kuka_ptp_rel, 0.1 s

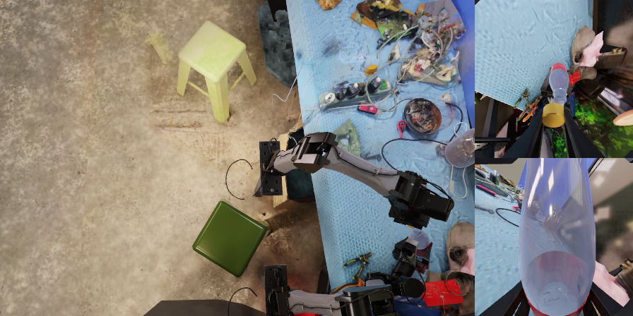R joints 6 126 54 65 -45 -40, 484 -53 92, 62 78 -8, 67 -48 56, 60. L joints -27 102 102 -57 7 -93, 397 7 225, 42 -34 -84, 78 -34 53, 30. Camera -133 -22 1290, 1 22 -97, 100 -2 0

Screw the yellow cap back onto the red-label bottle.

R: GRIP(53.2)
L: PTP_REL {A1 -0.34, A2 0.43, A3 0.19, A4 0.21, A5 -0.26, A6 -0.48}
L: GRIP(23.4)
